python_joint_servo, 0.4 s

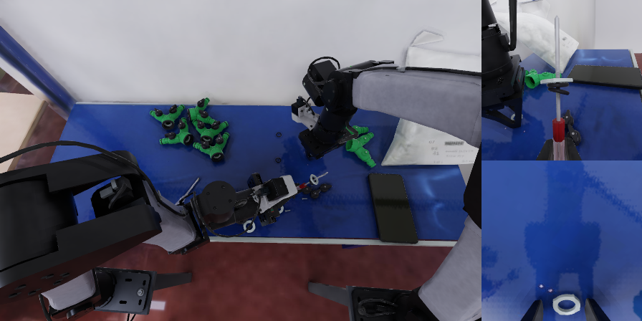R joints 23 117 83 -55 1 -10, 345 -159 13, 0 0 -100, 54 -84 0, 36. L joints -59 117 31 80 8 8, 218 -89 78, 38 -92 -13, -92 -37 -13, 10. Camera 58 0 549, 43 6 -90, 7 -100 -4
right.servo_j([0.407, 2.049, 1.440, -0.953, 0.013, -0.166])
right.gripper.move(0.036)
left.servo_j([-1.021, 2.048, 0.540, 1.395, 0.148, 0.140])
left.gripper.move(0.010)

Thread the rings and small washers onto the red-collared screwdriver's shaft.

right.servo_j([0.409, 2.055, 1.448, -0.962, 0.018, -0.164])
right.gripper.move(0.014)
left.gripper.move(0.000)
